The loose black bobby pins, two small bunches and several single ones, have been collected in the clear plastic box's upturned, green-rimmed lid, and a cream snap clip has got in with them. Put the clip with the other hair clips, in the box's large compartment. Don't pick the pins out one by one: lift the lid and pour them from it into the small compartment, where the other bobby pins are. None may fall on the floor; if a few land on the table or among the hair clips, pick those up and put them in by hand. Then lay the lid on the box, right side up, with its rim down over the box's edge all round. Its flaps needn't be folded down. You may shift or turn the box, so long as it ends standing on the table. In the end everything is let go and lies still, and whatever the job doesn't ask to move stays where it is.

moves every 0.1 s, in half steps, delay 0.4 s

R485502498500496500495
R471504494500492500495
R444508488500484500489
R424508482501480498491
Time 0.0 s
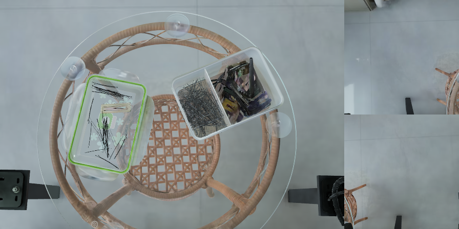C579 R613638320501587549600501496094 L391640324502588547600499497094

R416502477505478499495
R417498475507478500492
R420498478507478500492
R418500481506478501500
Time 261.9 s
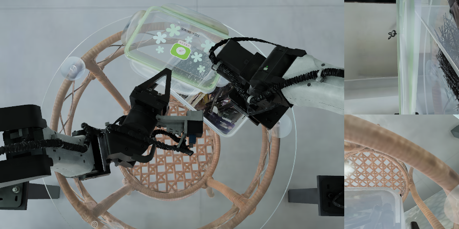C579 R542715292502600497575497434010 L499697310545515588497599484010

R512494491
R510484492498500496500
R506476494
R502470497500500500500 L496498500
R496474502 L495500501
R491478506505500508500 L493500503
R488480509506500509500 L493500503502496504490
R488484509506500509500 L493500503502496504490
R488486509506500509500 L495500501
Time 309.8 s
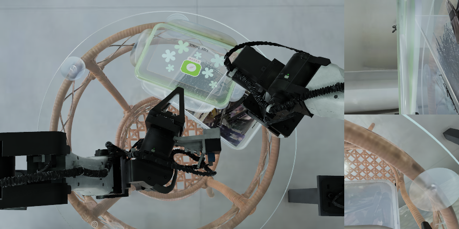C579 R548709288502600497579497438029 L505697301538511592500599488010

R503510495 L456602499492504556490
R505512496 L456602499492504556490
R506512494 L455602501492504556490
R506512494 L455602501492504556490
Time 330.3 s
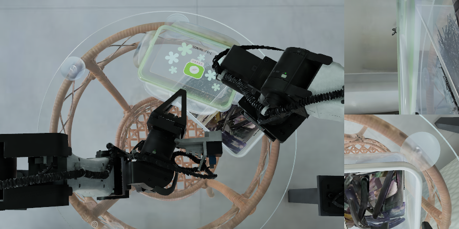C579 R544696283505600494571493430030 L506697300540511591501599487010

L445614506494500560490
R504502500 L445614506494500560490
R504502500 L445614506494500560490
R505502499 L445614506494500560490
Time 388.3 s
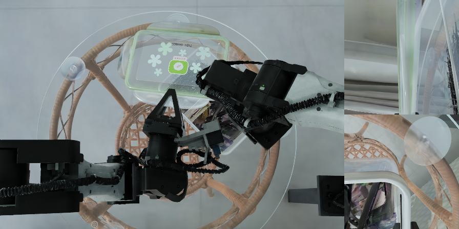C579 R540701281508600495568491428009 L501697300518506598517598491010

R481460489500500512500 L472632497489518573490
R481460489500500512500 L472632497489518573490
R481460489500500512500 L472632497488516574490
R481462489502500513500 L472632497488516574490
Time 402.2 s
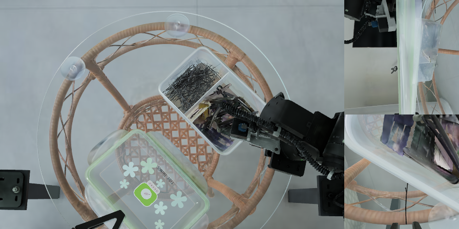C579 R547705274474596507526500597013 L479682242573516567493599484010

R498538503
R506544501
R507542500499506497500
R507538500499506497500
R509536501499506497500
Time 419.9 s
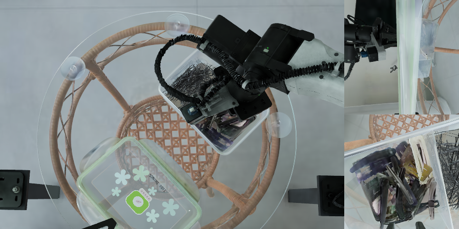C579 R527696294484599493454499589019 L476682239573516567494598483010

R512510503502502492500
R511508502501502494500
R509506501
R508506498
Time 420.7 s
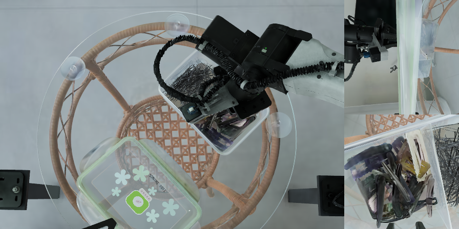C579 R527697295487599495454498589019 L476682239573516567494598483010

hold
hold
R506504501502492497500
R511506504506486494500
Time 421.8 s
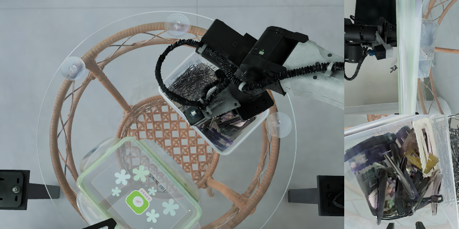C579 R530700295492600496451500587019 L476682239573516567494598483010

R493510503503492502500
R496514500502492501500
R498516499502492501500
R496512500502492501500
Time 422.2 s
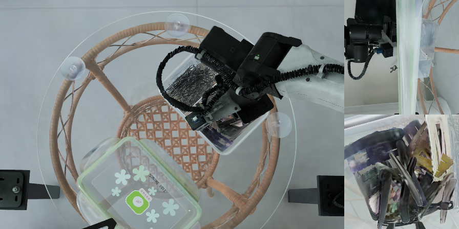C579 R531703294494600496449500586019 L476682239573516567494598483010

R493504503503492502500
R490500505502492504500
R490498505504492505500
R491498504502492504500
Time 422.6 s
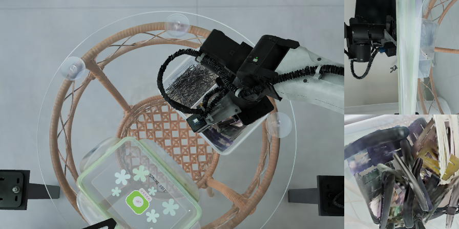C579 R532706294496600495449502586019 L476682239573516567494598483010

R491498504502492504500
R492498502502492504500
R493498503503494502500
R495500501
hold
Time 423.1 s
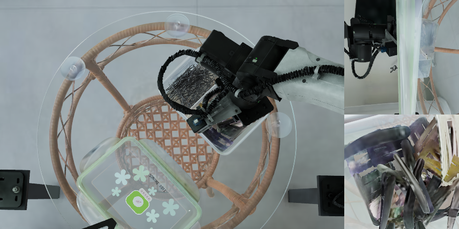C579 R532706294495600496448501585019 L476682239573516567494598483010

hold
hold
hold
R500504500
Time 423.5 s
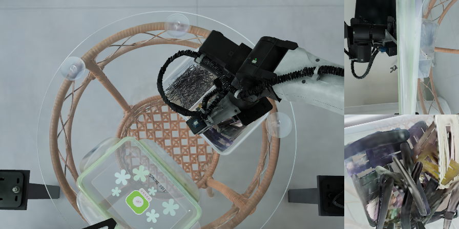C579 R531706294494600497445500584019 L476682239573516567494598483010

R500508500
R500514500
R501518498
R504522498
R501522498
R501520498
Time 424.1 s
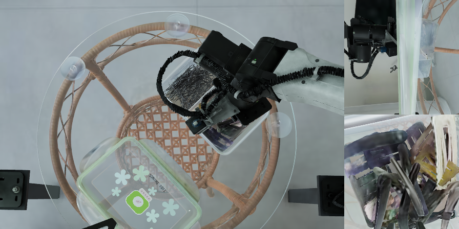C579 R531706294494600497445499583019 L476682239573516567494598483010

R501522498
R500500500
hold
R500498500
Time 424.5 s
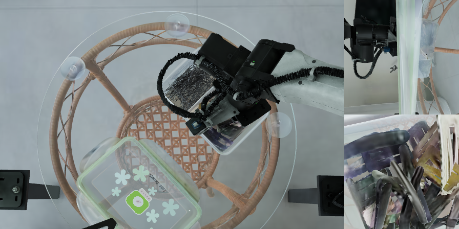C579 R531708294494600497445499583019 L476682239573516567494598483010

R499496502
R499494502
R500492500
R500492500
R500490500
R502488501
R502486501
R502484501
R502484501
R502482501
R502480501
R502480501
R502480501
R502480501502500501489
R502480501502500501489
R499482502502500501495
R499482502
R499486502
R500490500
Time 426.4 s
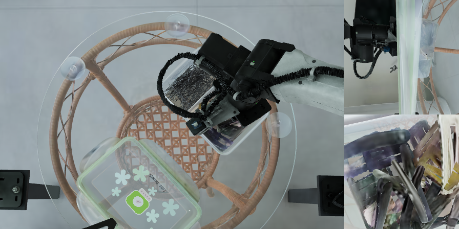C579 R531708294495600497445500583010 L476682239573516567494598483010

R500494500
hold
hold
hold
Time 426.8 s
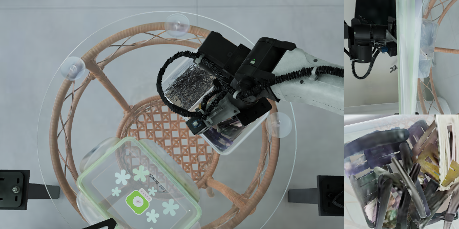C579 R531706294495600497445500583007 L476682239573516567494598483010

hold
R500502500500500500513
R500502500500500500513
R500502500500500500507
hold
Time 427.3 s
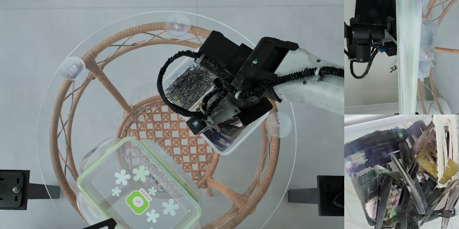C579 R531706294494600498445499583007 L476682239573516567494598483010

hold
hold
R500504500
R500508500
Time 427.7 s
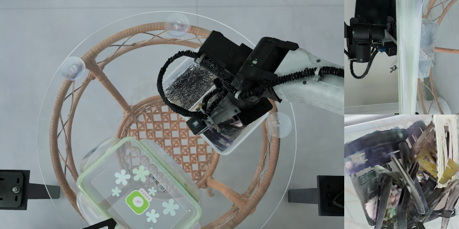C579 R531706294494600498445499583019 L476682239573516567494598483010

R500512500497500501500
R498516499
R498518499
R498520499
R499520497
R499520497
R499518497
R498518499
R498518499
R499516497
R499514497
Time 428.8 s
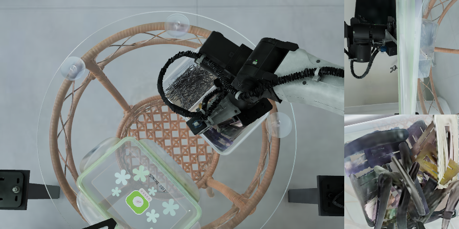C579 R531706294494600498445499583019 L476682239573516567494598483010

R499512497
R499510497
R500506496
hold
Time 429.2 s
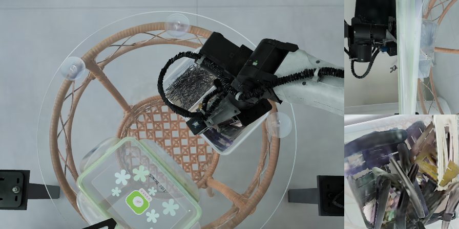C579 R531707295494600498445498583019 L476682239573516567494598483010

hold
hold
R501500498498502499490
R501500498498502499490
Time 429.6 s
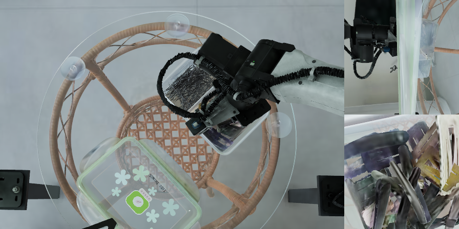C579 R531708294494600497445499583019 L476682239573516567494598483010

R500500500500502500495
hold
hold
hold
hold
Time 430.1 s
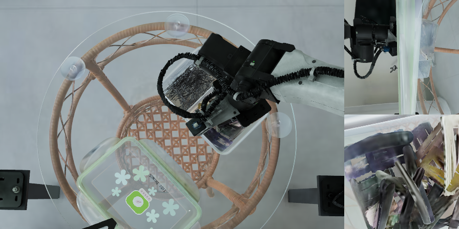C579 R531708294494600496445500583009 L476682239573516567494598483010

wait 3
R501498503
R502496501501500498500
R502494501
R499490502
R501490503
R501490503
R498490503500492500500
R495490501500486500500
R488490500501478498500
R484490500501472498500
R479490499501468498500
R480490498499464497500
R483492494499464497500
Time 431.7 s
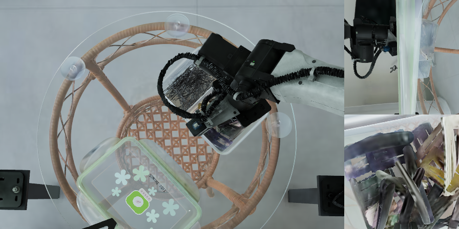C579 R531708294494600496443500582008 L476682239573516567494598483010

R483492494499464497500
R485492493499470497500
R485494493498474496500
R490496494498480496500
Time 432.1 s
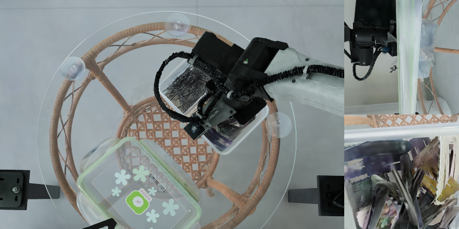C579 R527708295494600496434498575008 L476682239573516567494598483010

R495498492498486496500
R498498492498488496500
R498498492498490496500
R498498492498492496500
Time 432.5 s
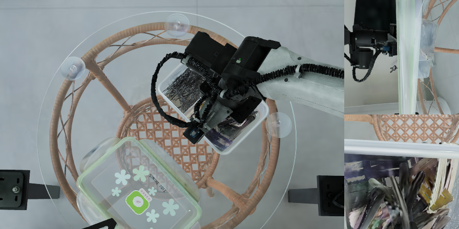C579 R525708295494600496426498567008 L476682239573516567494598483010

R498498492498492496500
R498498492498492496500
R500498493498494496500
R500498496
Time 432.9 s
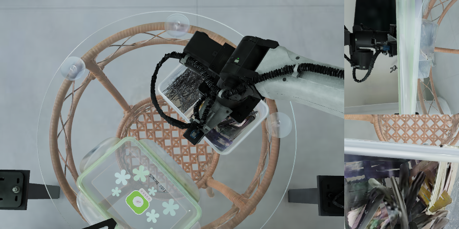C579 R525708295494600496424498565008 L476682239573516567494598483010

hold
hold
hold
hold
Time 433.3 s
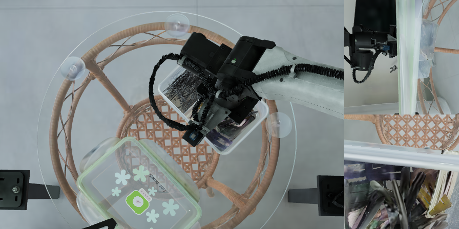C579 R524708294495600495423499563008 L476682239573516567494598483010

R503500499500500500508
R501498498500500500508
R501500498500500500505
hold
hold
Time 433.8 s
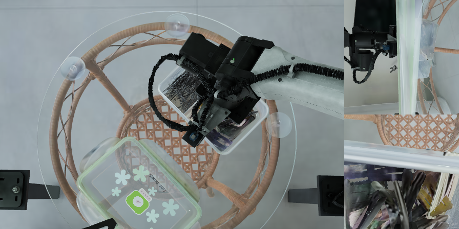C579 R524708294496600495422500563009 L476682239573516567494598483010

hold
R509492496498500499500
R517486491496500495500
R522464487494500491500
R524444487494500491500
R510412492496504500500
R497390498499508509500
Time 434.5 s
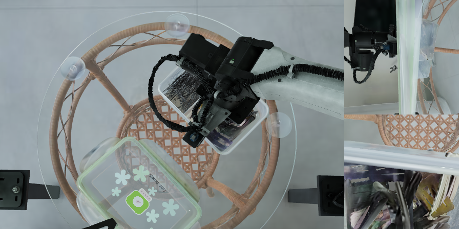C579 R525708294497600494422501562016 L476682239573516567494598483010

R495374501501516522500
R497366501502524532500
R516368493500534535500
R529374494498540538500
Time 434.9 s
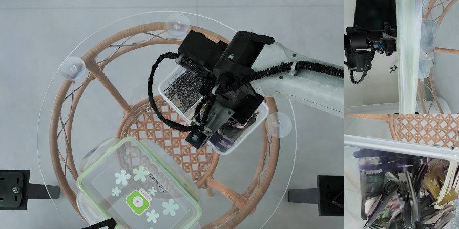C579 R527703292502600491422507562016 L476682239573516567494598483010

R536376494497542540500
R541380490494542541500
R544390485492542540500
R544394482492540540500
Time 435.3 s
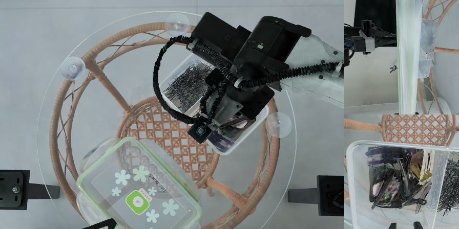C579 R526686292488599492427496568016 L476682239573516567494598483010

R544392482491538541500
R544386482492538544500
R542384485494536545500
R538376488497534547500
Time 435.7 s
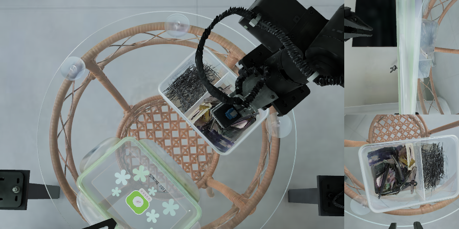C579 R532667292467594497443483580016 L476682239573516567494598483010

R534376495505530545500
R531380502512526542500
R520414502509518531500
R507444500507512523500
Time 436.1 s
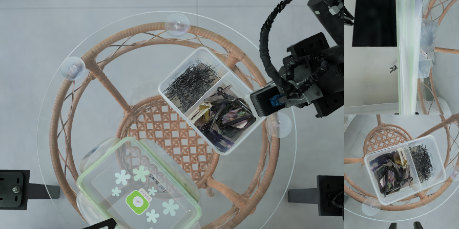C579 R540653290451587501461477589016 L476682239573516567494598483010

R498466499505506515500
R499472502504506512500
R499472502504506512500
R499470502506506513500
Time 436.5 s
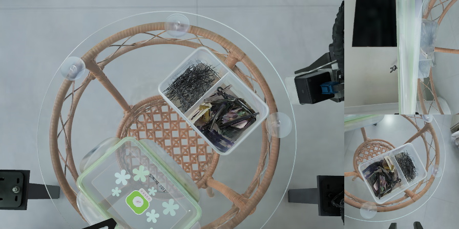C579 R545640290439579510475469592016 L476682239573516567494598483010

R499472502507506511500
R498474503508504510500
R495482509506502509500
R494490510504500505500
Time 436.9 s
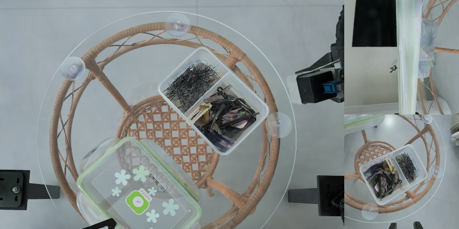C579 R545639289438578509476470592016 L476682239573516567494598483010

R495496509
R497498505
R497500505
R498502503
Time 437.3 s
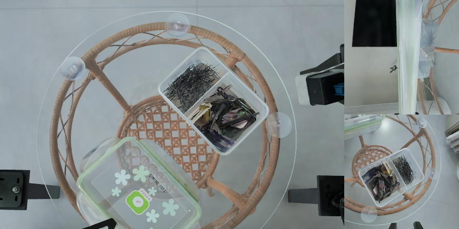C579 R545636289436576512479468592016 L476682239573516567494598483010

R498504503
R499504502
R499504502
R499504502
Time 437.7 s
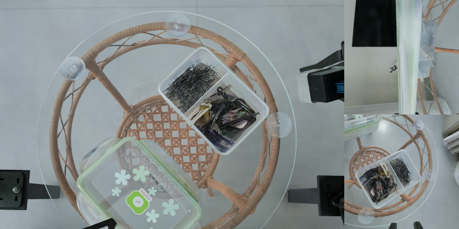C579 R545635289435574513480466592016 L476682239573516567494598483010

hold
hold
hold
hold
L513498494
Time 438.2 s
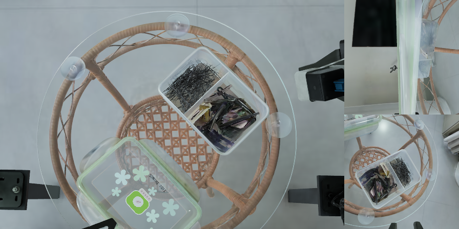C579 R545635290435575513480467592016 L476682239573516567494598483010

L523494488498504499490
L530490497498504496490
L532488510496504495490
L531488530498504496490
L535486535497506498490
L543484537498510496490
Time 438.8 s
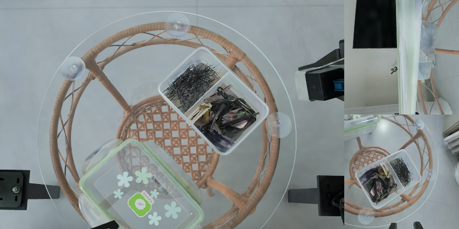C579 R545635290435575513480467592016 L477682237574516566493598484010

L552478538494512494490
L557480548496514495490
L560478555497516493490
L551480543495516492490
